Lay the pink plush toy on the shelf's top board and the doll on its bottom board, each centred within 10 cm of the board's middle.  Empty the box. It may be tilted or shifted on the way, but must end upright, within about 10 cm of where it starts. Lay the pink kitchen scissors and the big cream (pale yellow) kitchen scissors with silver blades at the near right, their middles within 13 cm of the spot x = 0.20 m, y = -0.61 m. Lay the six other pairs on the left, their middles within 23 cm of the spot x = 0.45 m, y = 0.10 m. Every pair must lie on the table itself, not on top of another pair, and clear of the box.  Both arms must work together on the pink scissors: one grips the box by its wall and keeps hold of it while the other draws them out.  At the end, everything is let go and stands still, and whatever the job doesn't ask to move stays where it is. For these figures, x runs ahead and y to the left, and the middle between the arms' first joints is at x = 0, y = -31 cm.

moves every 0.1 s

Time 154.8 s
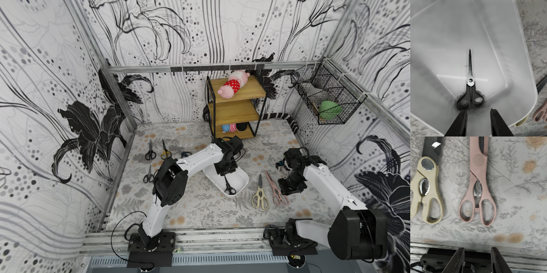C549 R590697328503600496598498521033 L524695354519598506595480524025

hold
hold
L503514494497501503514
L507527488495503505514
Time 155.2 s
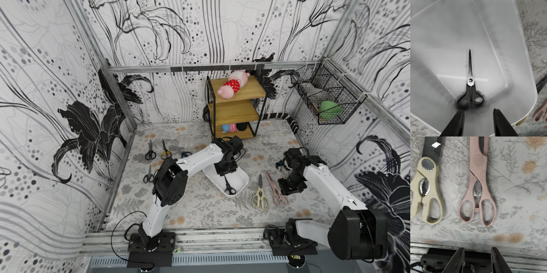C549 R590697328503600496598498521033 L524695354519598506595480523035

L508533486494503506507
L507546484492504509500
L505554484490503511500
L500553488491502511500
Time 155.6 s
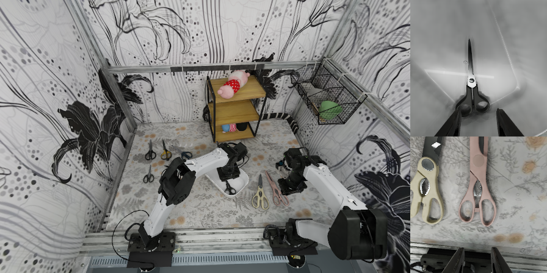C549 R590697328503600496598498521033 L526706350512599499597489520039

L497547491492501510500
L497533494494500507500
L498525497496500505500
L499522497496500504500
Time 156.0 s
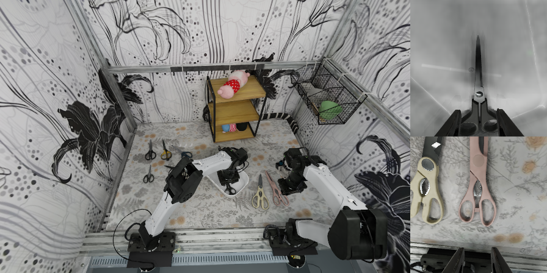C549 R590697328503600496598498521033 L525713348506600495598495520039

L500522497496500504500
L500520497497500504500
L501516498497500503500
L501513498498500502500
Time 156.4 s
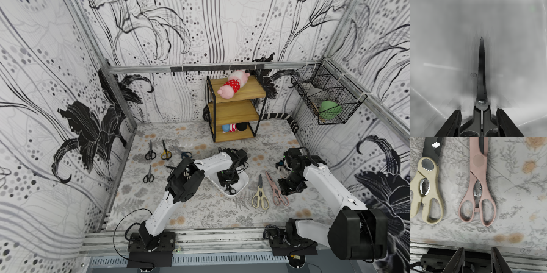C549 R590697328503600496598498521033 L525716348505600493598497520039

L502511498
L501512498498500502500
L500512497498500503500
L500510498498500502462
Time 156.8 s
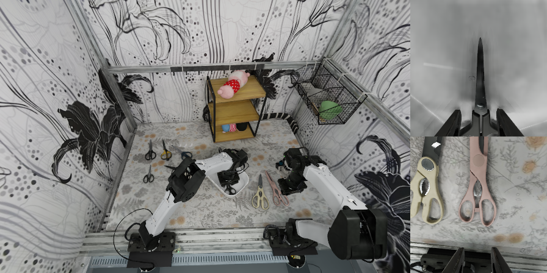C549 R590697328503600496598498521033 L525717348504600493598497521030

L500506498498500502462
L499506498498500501479
L499505498498500501479
L499505498499500501479
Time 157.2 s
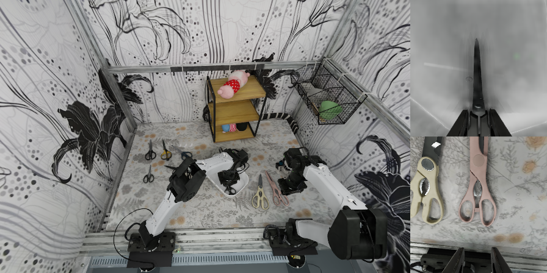C549 R590697328503600496598498521033 L525717348503600493598498521022

L499493498
L499480498
L499463498500500501490
L498447498502500501490
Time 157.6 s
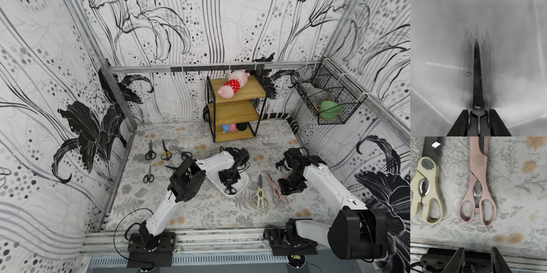C549 R590697328503600496598498521033 L526714348503600492598499521022

L497435498504500501490
L494428497505500502490
L492440496504500501490
L491455496503500501490
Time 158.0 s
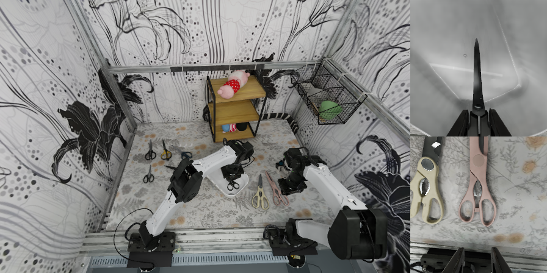C549 R590697328503600496598498521033 L528701349502600495598499520022

L489471495
L491477497
L494477499
L496477500503500498490
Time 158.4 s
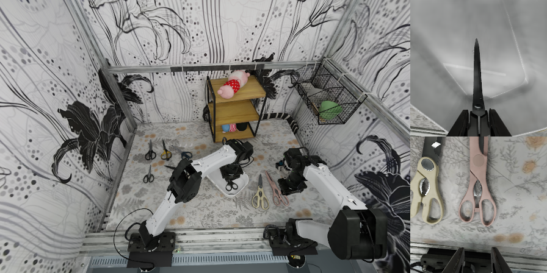C549 R590697328503600496598498521033 L526700347499600494598502520022

L497478500503500497490
L499482501503500497490
L500489502
hold
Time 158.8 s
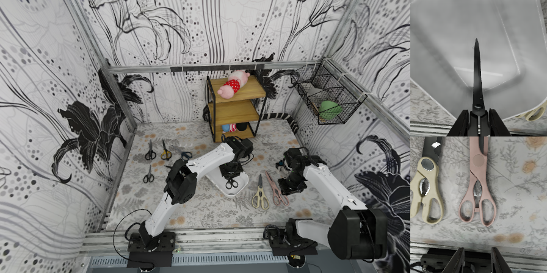C549 R590697328503600496598498521033 L525693347502600497598498520022

L500505501
L500506500
L500506500
L500506500
L500505500
L500505500
L500505500
L500505500
L500505500
L500505500
L500505500
L500504500
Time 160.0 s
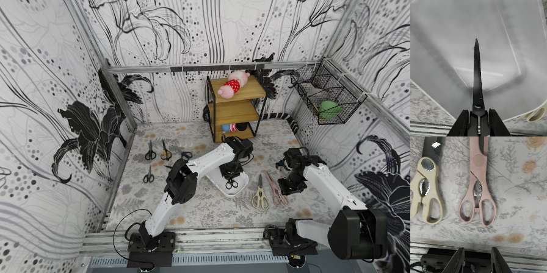C549 R590697328503600496598498521033 L525694347502600496598499520022

L500502500
hold
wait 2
L486498503500497500490
L471497506500495500490
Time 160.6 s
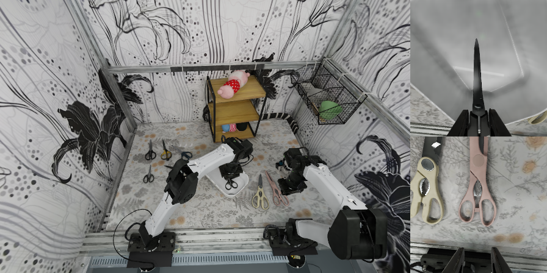C549 R590697328503600496598498521033 L523697347499600495598502521022

L459492509501493499490
L469480512504494496490
L472473514506494493490
L471477513506495493490
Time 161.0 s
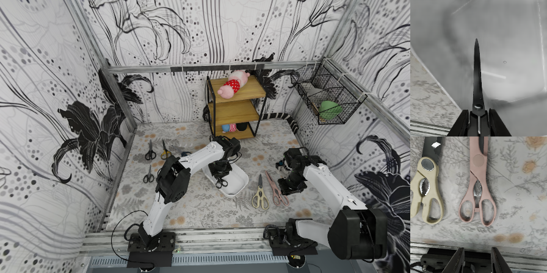C549 R590697328503600496598498521033 L511697350499600494596503528022

L462483510505494495490
L471484511504495496490
L471486511505496496490
L470489510505497496490
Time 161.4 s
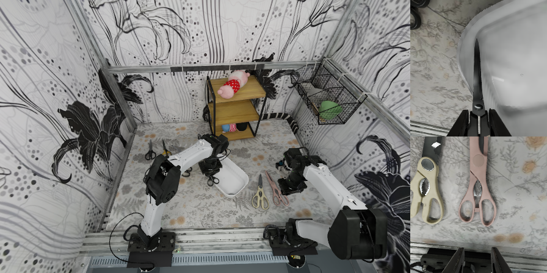C549 R590697328503600496598498521033 L500696352500600494594502535022

L461491508504496496490
L470488511505496496490
L472490512505497496490
L471494510505498496490
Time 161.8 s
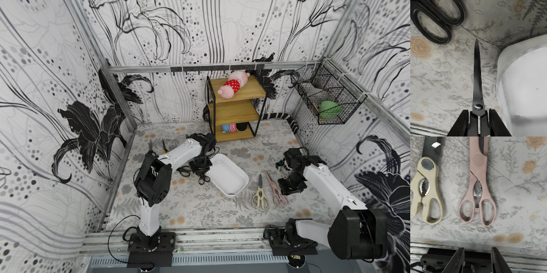C549 R590697328503600496598498521033 L489697355501600494591501540022

L463498508504498496490
L470495509505498496490
L471494511506498496490
L471495511506499496490
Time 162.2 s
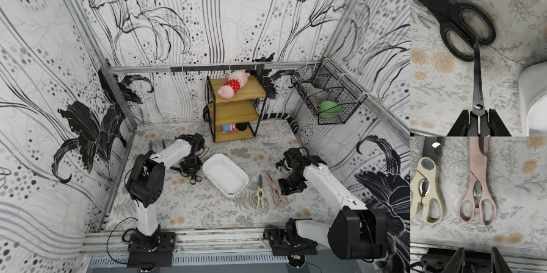C549 R590697328503600496598498521033 L477700357502600495590501544022

L464497510505498497490
L471495510505498497490
L472495510505499497490
L470497510505499497490
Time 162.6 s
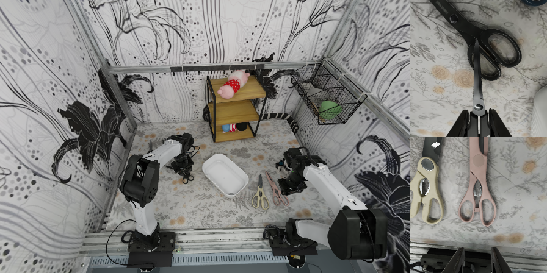C549 R590697328503600496598498521033 L466703359502600495588500548022

L463499509505498497490
L470496509505498497490
L471496509506499497490
L471496511506499497490
